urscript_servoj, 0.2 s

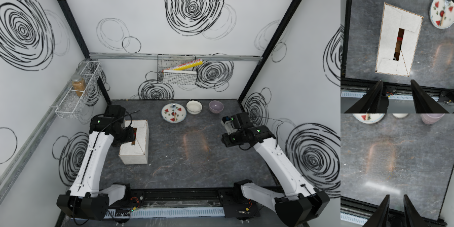R joints 13 63 66 -68 -1 0, 236 -240 210, 41 10 -91, 26 -97 1, 29. L joints -6 68 81 -84 0 -21, 223 280 245, 30 -5 -95, 24 -96 13, 59. Camera -138 82 884, 64 -3 -77, -2 -100 2
servoj([0.2329, 1.1033, 1.1474, -1.1828, -0.0164, -0.0077]) # right
rq_move(174) # right
servoj([-0.0992, 1.1955, 1.4059, -1.4678, 0.0029, -0.3598]) # left
rq_move(91) # left

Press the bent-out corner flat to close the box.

rq_move(171) # right
servoj([-0.0929, 1.2021, 1.4058, -1.4655, 0.0163, -0.3510]) # left
rq_move(88) # left
